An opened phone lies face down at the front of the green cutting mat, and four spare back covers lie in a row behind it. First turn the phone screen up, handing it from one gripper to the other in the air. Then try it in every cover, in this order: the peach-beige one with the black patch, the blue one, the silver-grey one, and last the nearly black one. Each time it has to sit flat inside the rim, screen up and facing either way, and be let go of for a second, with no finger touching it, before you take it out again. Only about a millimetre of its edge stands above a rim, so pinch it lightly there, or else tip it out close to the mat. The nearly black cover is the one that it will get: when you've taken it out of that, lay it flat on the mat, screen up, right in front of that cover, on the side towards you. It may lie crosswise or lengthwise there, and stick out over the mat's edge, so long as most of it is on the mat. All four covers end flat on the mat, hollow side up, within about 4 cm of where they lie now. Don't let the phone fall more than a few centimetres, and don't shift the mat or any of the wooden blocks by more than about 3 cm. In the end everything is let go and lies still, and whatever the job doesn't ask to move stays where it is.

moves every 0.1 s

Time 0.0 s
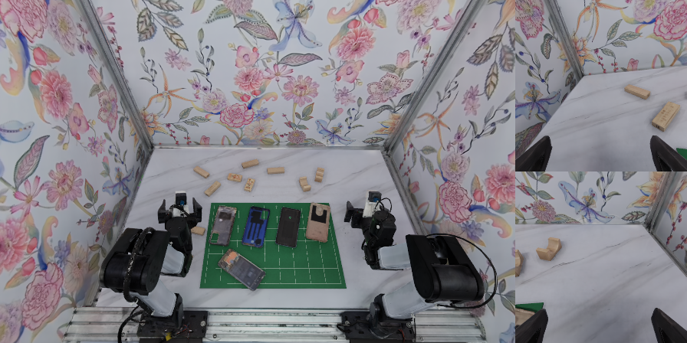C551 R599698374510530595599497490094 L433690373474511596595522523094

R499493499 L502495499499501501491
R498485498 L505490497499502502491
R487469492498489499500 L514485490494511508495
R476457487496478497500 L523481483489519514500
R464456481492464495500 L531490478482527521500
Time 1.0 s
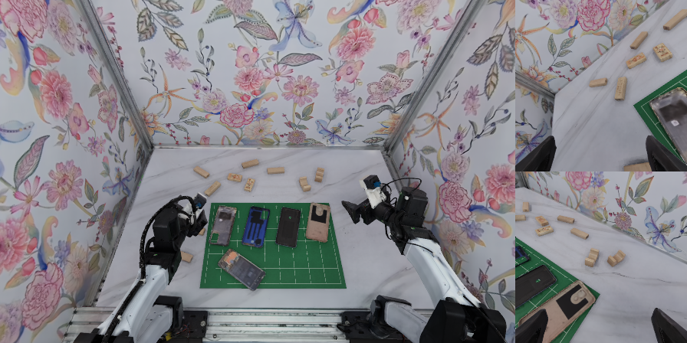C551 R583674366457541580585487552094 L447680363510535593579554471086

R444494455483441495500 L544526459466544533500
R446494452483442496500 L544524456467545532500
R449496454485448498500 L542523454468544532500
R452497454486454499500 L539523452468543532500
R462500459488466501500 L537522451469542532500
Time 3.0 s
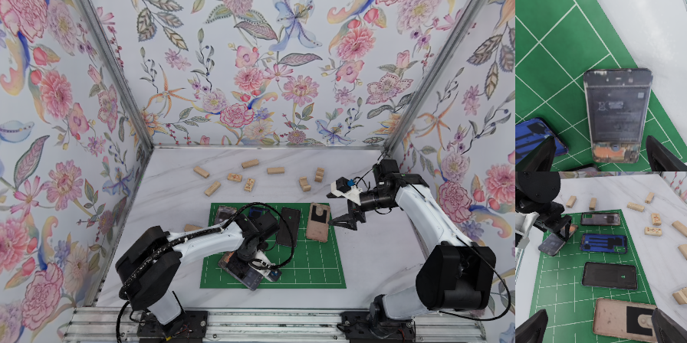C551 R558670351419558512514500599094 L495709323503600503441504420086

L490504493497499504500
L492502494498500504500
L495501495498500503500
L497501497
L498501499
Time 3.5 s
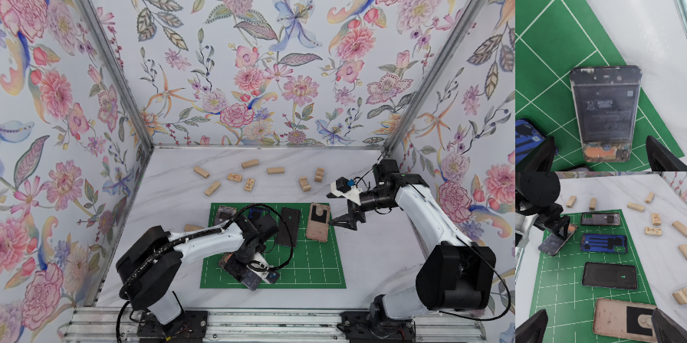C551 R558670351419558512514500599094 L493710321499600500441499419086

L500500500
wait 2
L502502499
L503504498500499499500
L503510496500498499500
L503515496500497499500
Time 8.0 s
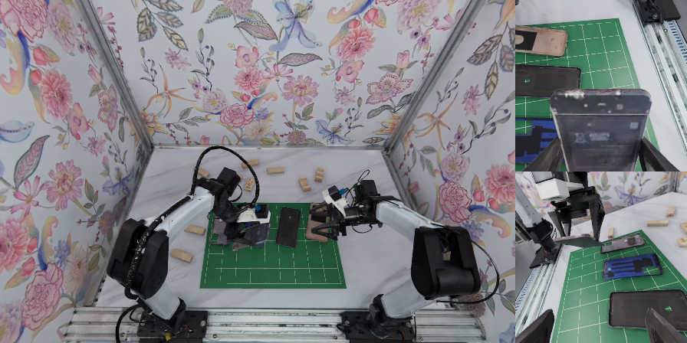C551 R545682347403525501509532594082 L502685339569569480483488402071

R484479506501500520500 L526461522483482453500
R486478505503499516500 L524461522486485457500
R488478504504498514500 L521459521492488463500
R488479504505498512500 L517456521497490467500
R488482502504498511500 L514455519501492471500
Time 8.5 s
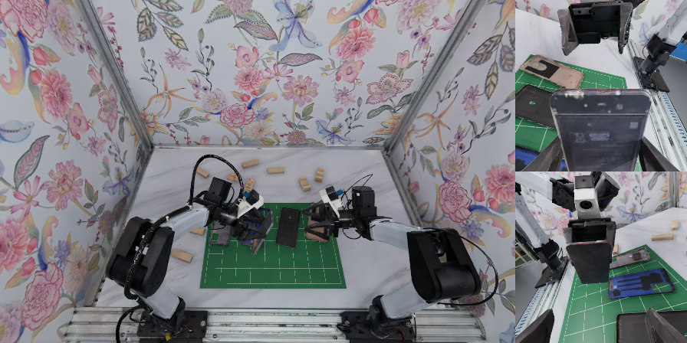C551 R540681347401511503506537593082 L509685344592536486498467406071

R487485502504498509500 L511453518504493474500
R479488501504498508500 L510452517506493476500
R472489499506499507500 L510454516506494477500
R467490500506500506500 L510459513507495479500
R468489503507503505500 L509465512506495482500
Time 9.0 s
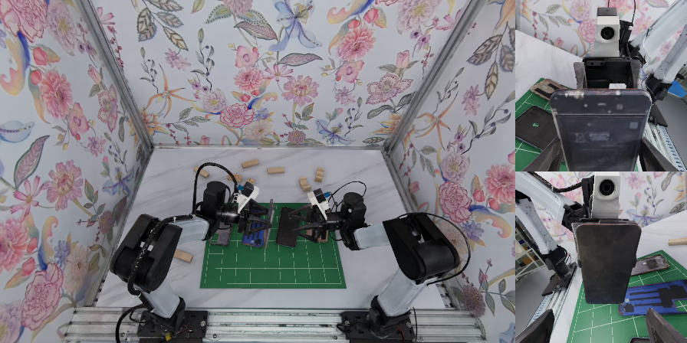C551 R530682346400504497498541591082 L512679349599514496502458409071

R476488507507504504500 L509467507508496485500
R483487509507505503500 L508467506510496488500
R492488511507505503500 L505470506511496490500
R496488511507505503500 L502474507511496493500
R499489510507504502500 L500479506511496494500
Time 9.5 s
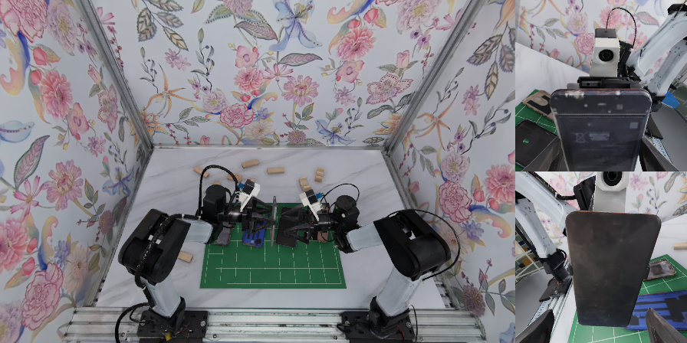C551 R523682345400502497498541591082 L515676350600504496498455411071

R499489509507503502500 L499481506511496495500
R499489508507503502500 L499482506511496495500
R499489508507503502500 L499483505510496496500
R499491507506503502500 L499484505509496496500
R500492504505502502500 L499487503508497497500
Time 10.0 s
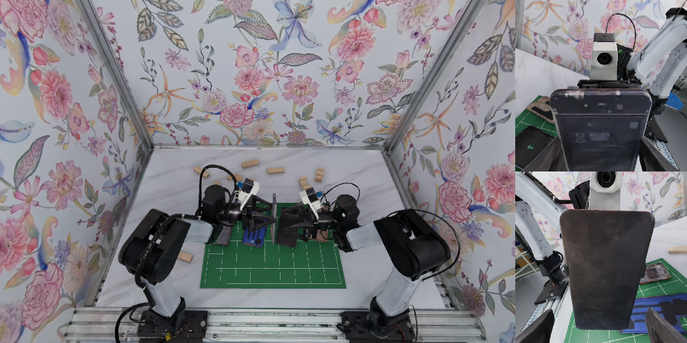C551 R523681347400501500500538592082 L515674351600502498499459409071

R500494502504501501500 L499489501506498498500
R500496501 L499491500504499499500
R500497500 L499493499503500499500
R500498500 L500495499
L500498500
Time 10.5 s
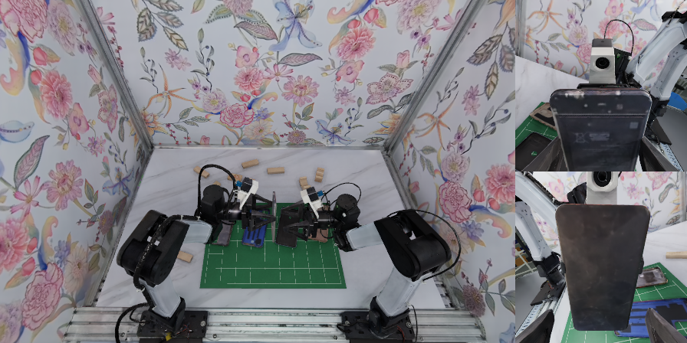C551 R523679347400501500501535594082 L515671351600500499500463407071

hold
hold
hold
hold
hold
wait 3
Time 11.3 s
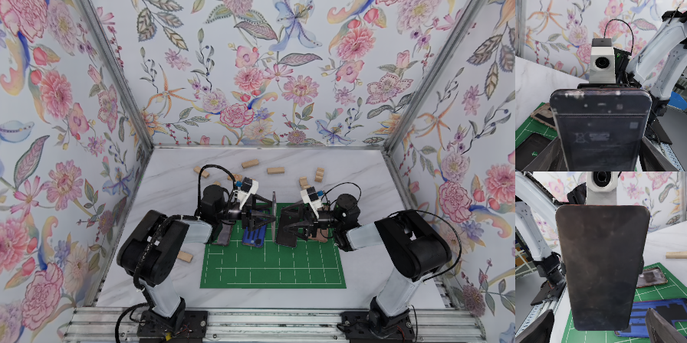C551 R523679347400501500501536593082 L515671351600500499500463407071

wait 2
R495501500
R491501500499500501500
R488502500
R489504502
R490506503497501501500
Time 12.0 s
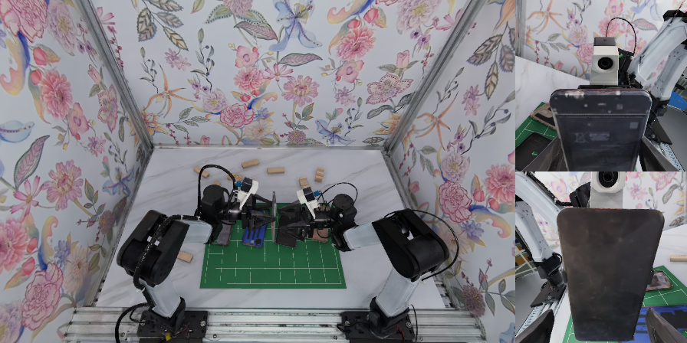C551 R520679347400500499499535594082 L515671351600501499500463407071

R491506504497501500500
R490506503
R491505503
R494507503
R497508503497501500500
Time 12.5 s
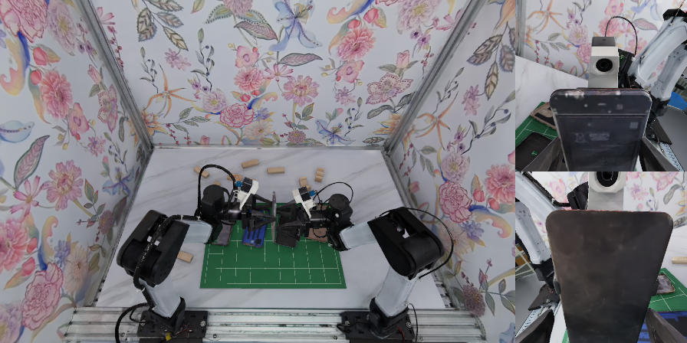C551 R517679347400500499499535594082 L515671351600501499500463407071

R499507503
R499506502
R499504502
R499504502
R499504501
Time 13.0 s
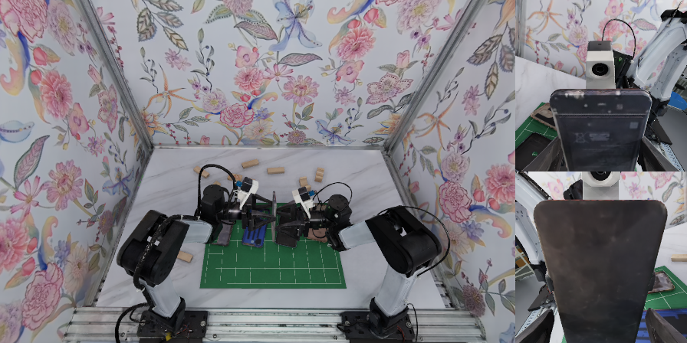C551 R517680347400500500500536593082 L515671351600500499500463407071

R499502501
hold
hold
hold
hold
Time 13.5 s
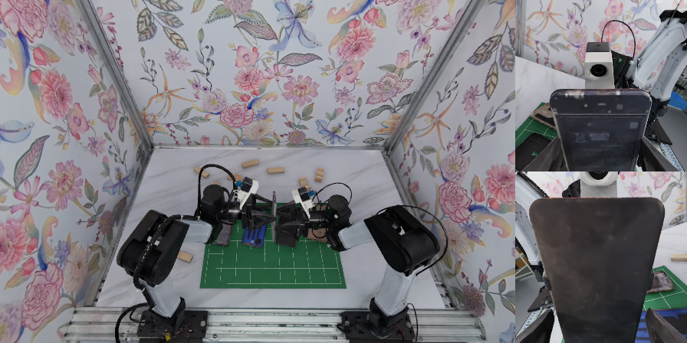C551 R516680348400500500500537593082 L515671351600500499500463407071

hold
R500501500500500500495
R500501500500500500495
R500500499500500500494
R500500499500500500494
R501500499500500500494
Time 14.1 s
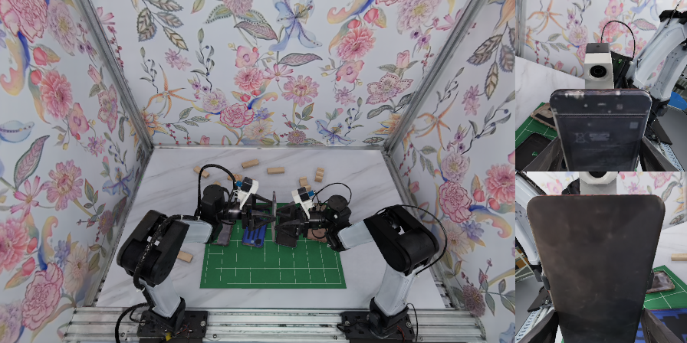C551 R516680348400500500500537593074 L515671351600500499500463407071

R501500500500500500494
R501500500500500500494
R501500500500500500494
R501500500500500500495
R501500500500500500507
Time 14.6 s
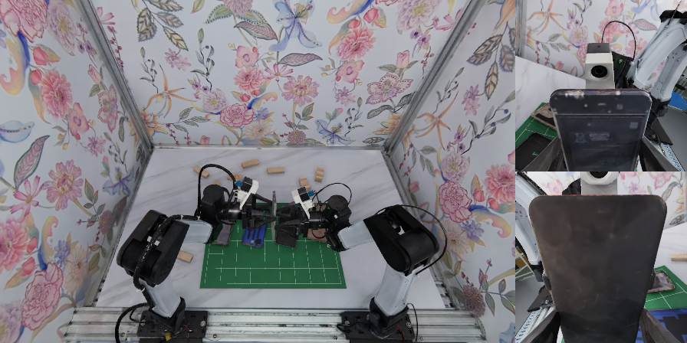C551 R516680348400500500500537593071 L515671351600500500500463407071

hold
hold
hold
hold
L500500499500500500515
L500500499500500500515
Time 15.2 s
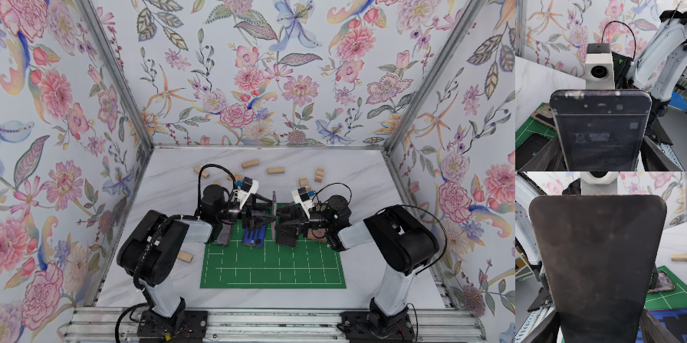C551 R516680348400500500500537593071 L515671351600500500500463407079

L500500499500500500510
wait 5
L490501499
L481501499
L457503498
L435507498498500501500
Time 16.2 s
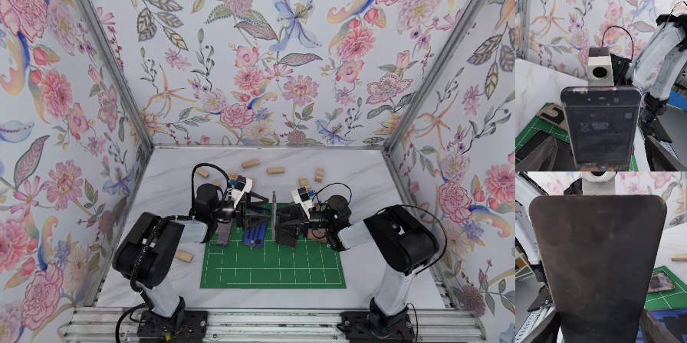C551 R516680348400500500500537593071 L511670352600500500500465406084

R506500500499502498500 L437509496497499503500
R511500502497503497500 L452509492496500505500
R518501504493508492500 L470511488494501506500
R524500509491512488500 L478516489491501506500
R526503511487517483500 L479517494489499506500
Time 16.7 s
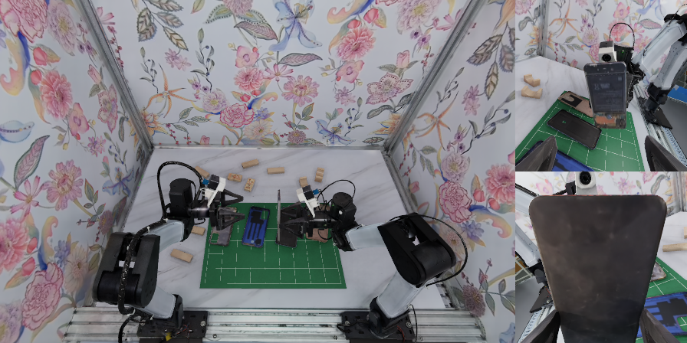C551 R522679349400506507509543590071 L490669353600505508509467406084

R526510512483519480500 L478517496488497507500
R527520514477523475500 L475517494486494508500
R529523516473525472500 L473517492485492510500
R533521519472528469500 L462521493481485516500
R537519519471530467500 L454523494478479522500
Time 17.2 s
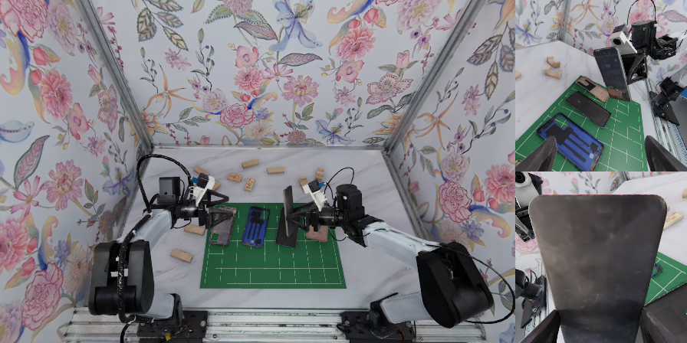C551 R531682354412539529547557567071 L478672356596520520527462412084

R539521516470532465500 L448525493474474527500
R541523514468533465500 L448528491472471530500
R543524511468533465500 L451531492470469532500
R542526509467533465500 L451533493468467532500
R543530507466533465500 L450534495468464532500
